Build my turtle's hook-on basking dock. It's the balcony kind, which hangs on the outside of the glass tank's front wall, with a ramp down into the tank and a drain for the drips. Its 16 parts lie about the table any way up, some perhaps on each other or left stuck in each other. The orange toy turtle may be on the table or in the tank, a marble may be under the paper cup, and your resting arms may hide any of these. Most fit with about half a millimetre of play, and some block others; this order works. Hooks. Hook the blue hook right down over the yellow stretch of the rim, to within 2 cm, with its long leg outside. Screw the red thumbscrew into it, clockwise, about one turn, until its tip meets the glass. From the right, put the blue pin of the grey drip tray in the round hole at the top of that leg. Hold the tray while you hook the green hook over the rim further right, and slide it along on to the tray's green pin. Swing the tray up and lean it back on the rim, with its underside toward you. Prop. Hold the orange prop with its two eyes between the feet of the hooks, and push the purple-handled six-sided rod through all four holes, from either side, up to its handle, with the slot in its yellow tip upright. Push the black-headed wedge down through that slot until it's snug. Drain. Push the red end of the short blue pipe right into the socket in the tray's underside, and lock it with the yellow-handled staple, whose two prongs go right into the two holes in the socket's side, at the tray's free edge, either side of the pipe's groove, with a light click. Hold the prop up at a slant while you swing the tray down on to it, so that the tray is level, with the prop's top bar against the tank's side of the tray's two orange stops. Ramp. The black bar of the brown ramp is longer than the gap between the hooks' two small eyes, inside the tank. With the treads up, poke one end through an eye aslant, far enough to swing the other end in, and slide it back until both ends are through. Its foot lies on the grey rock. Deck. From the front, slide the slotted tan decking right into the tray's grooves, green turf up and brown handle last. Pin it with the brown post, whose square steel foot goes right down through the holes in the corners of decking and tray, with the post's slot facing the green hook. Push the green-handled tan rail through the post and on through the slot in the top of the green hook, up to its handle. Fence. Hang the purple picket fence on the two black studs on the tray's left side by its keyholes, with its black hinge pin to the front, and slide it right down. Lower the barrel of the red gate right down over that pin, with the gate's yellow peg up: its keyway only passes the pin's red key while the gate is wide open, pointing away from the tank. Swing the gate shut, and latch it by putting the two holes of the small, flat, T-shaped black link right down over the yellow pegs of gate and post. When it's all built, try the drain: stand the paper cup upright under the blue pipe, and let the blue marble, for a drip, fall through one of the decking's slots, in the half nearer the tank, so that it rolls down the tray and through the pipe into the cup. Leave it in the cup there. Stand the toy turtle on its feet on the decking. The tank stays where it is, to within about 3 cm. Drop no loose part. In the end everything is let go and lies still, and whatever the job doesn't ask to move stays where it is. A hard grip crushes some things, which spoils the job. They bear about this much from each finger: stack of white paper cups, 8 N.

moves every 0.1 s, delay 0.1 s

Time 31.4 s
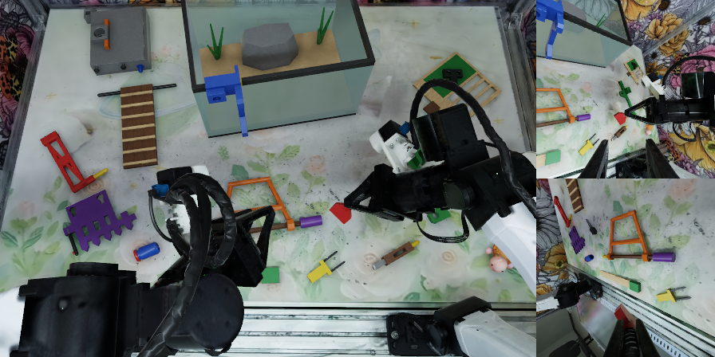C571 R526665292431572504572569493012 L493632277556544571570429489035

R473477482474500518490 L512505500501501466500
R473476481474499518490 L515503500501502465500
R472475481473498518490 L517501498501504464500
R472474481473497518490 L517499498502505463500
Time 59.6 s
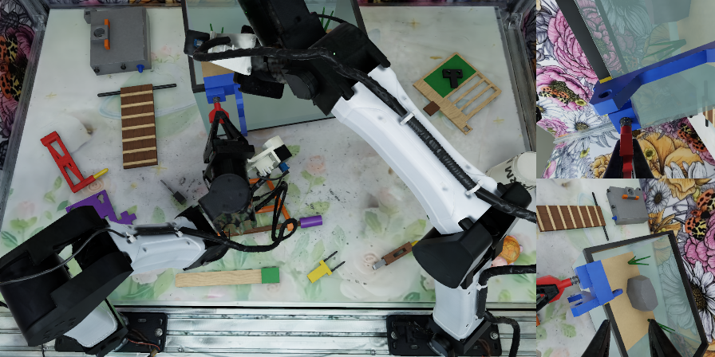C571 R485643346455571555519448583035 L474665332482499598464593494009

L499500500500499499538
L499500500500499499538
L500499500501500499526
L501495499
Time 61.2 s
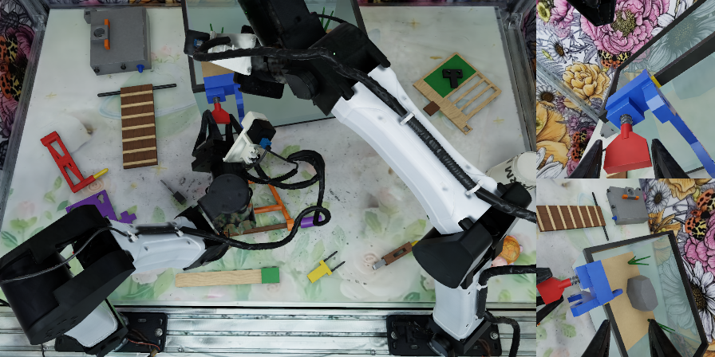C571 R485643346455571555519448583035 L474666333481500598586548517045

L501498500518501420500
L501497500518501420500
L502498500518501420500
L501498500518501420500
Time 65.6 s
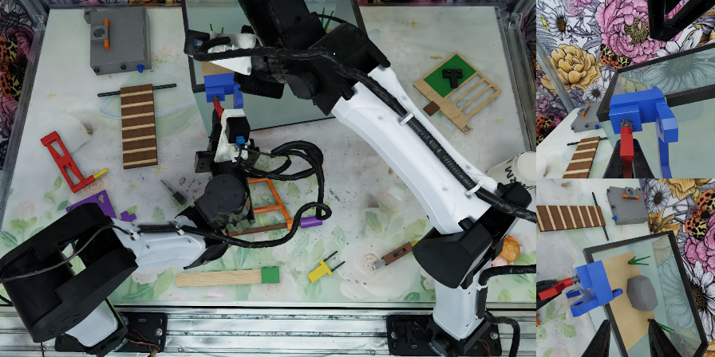C571 R485643346455571555519448583035 L474664333483497598588544517009

L501504501486502576492
L501504501486503576492
L501502501486503575492
L500501501486502575492
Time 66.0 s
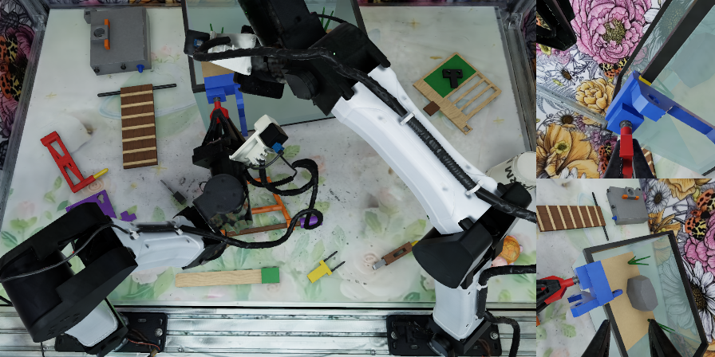C571 R485643346455571555519448583035 L474665334486498599536593507008

L500501500486502574492
L500501500486502574492
L500501500490502554492
L500501500493502534492
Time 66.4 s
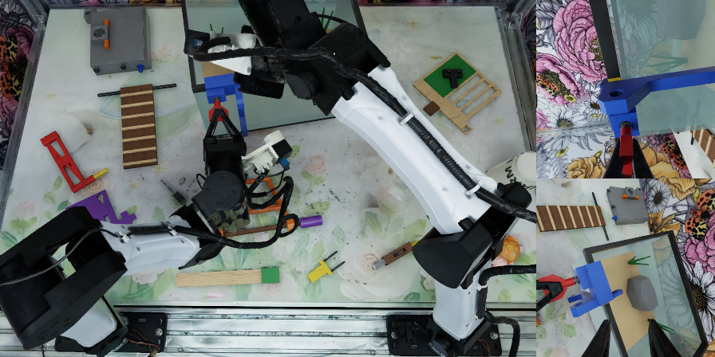C571 R485643346455571555519448583035 L474665334487500599470595496008

L500501500497502517492
L500501500498502510492
L500501500499501507492
L500501500499501505492
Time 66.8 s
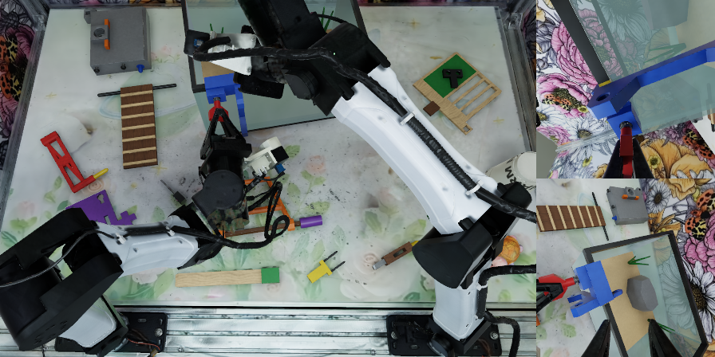C571 R485643346455571555519448583035 L474665334488500599459591495008

L500501500499501504492
L500501500499501503492
hold
hold
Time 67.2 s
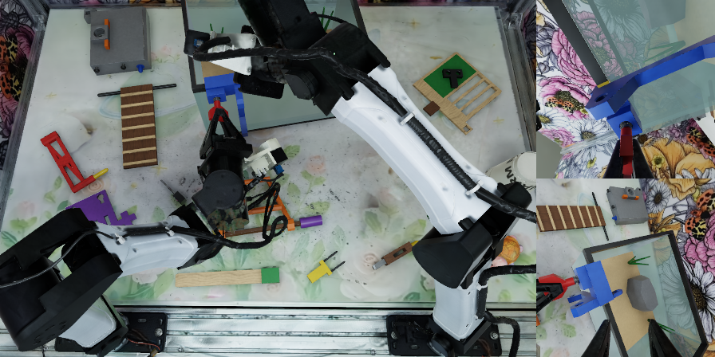C571 R485643346455571555519448583035 L474665334488501599456590494008

hold
hold
L500501500500501499524
L500501500500501499524
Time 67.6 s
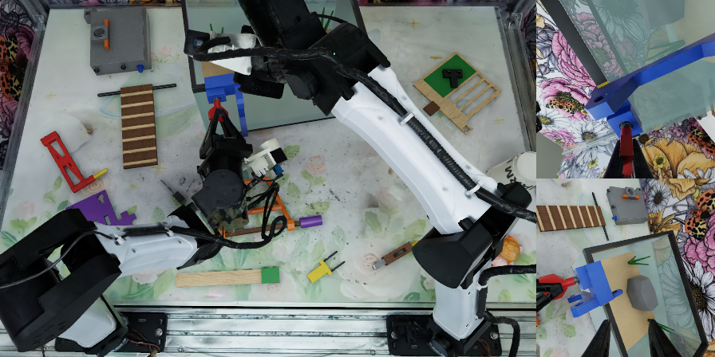C571 R485643346455571555519448583035 L474665334489501599455589494013

L500501500500500498519
L500498500501499497500
L500497500502499496500
L500497500502499496500
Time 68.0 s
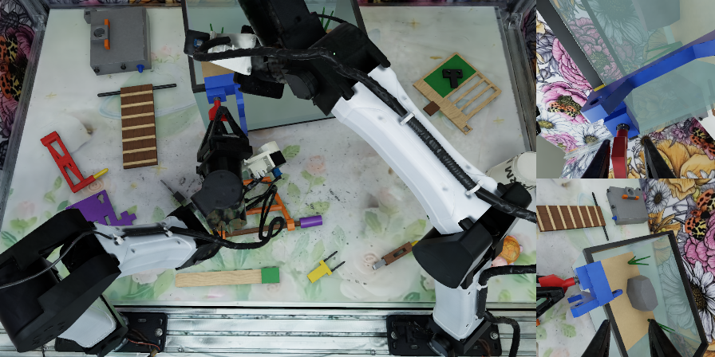C571 R485643346455571555519448583035 L474666334490501599453588494031

L501497493501499496500
L502497487501499497500
L501498488
L500499486
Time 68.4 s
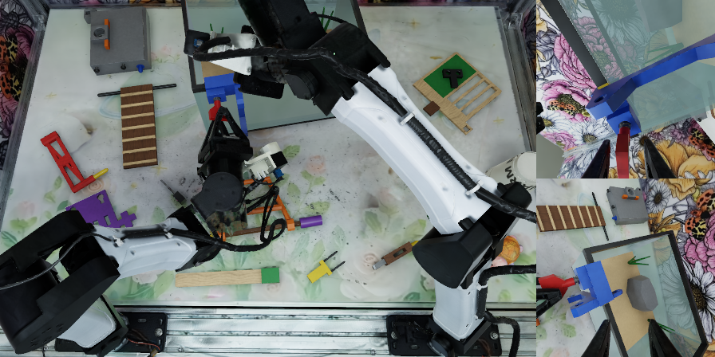C571 R485643346455571555519448583035 L475665332491501600455589495031

L498500486
L498500485
L498498486
L497498488
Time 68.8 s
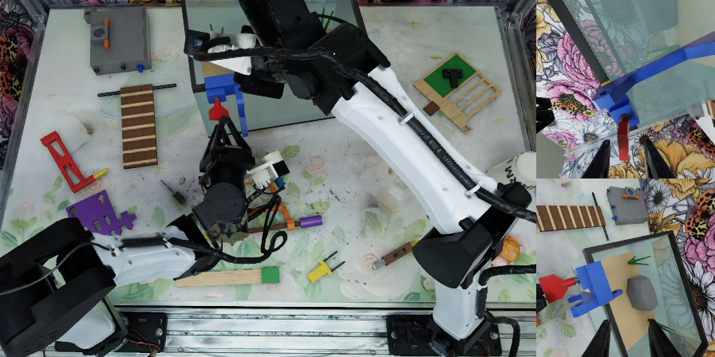C571 R485643346455571555519448583035 L475666328491501600455589495031

L497498489
L498499489
L498499490
L497499492
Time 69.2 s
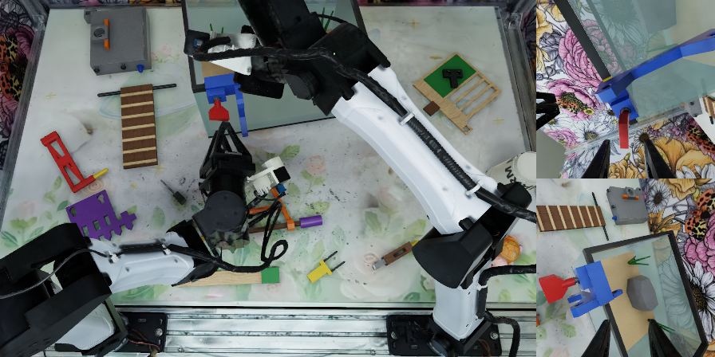C571 R485643346455571555519448583035 L476665325491501600455589495031

L497498495
L497498497
L498498497
L498499497
